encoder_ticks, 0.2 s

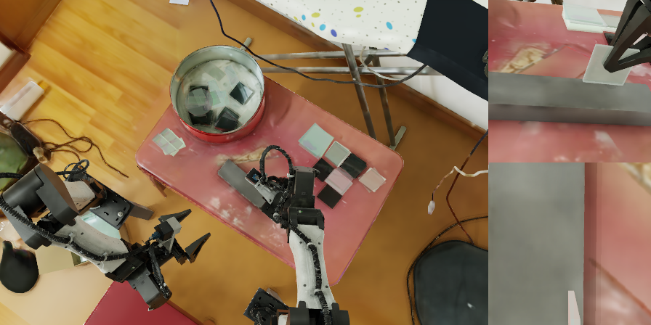R joints 29 91 50 -27 -23 -50, 261 -89 58, 12 51 -85, 99 -12 6, 2. L joints -105 97 37 -12 -80 -85, 90 17 98, 93 -32 -17, -28 -93 22, 78. Camera 112 -111 1038, 18 12 -98, 54 -84 0
2381,3079,2616,1742,1788,1474,2,848,3152,2466,1913,1142,1079,78

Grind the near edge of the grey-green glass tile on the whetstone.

2353,3042,2583,1667,1791,1453,0,848,3152,2466,1913,1142,1079,78
